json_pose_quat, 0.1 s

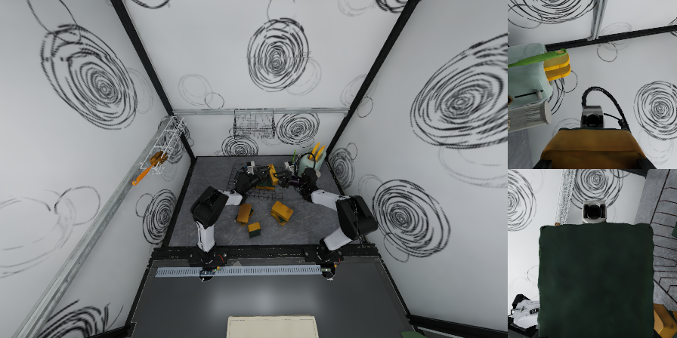R 345 -57 242, 27 96 -2, 21 -8 -97, 53. L 394 -32 250, 55 -81 19, -23 7 97, 53. Camera -129 65 889, 64 -1 -77, -2 -100 0
{"right": {"position": [0.345, -0.057, 0.242], "rotation": [0.678, -0.713, 0.017, -0.175], "gripper": 0.053}, "left": {"position": [0.394, -0.032, 0.250], "rotation": [0.719, 0.619, 0.142, 0.283], "gripper": 0.053}}

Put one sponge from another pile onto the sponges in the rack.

{"right": {"position": [0.345, -0.057, 0.243], "gripper": 0.019}, "left": {"position": [0.391, -0.036, 0.250], "rotation": [0.720, 0.621, 0.136, 0.279], "gripper": 0.025}}
